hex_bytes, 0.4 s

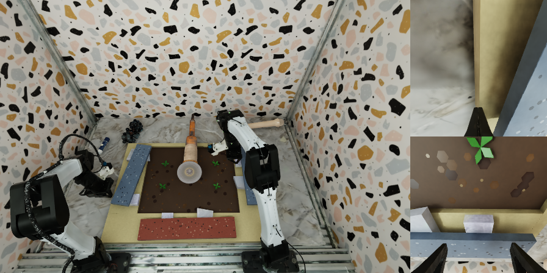R 146 803 550, 23 97 -2, 0 2 100, 73. L -404 852 374, 24 97 0, 97 -24 1, 0. Camera 897, 1 77 64, 100 -1 0

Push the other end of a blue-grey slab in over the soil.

8008008008008008003678048A67CE7FB7FA7FCFFF
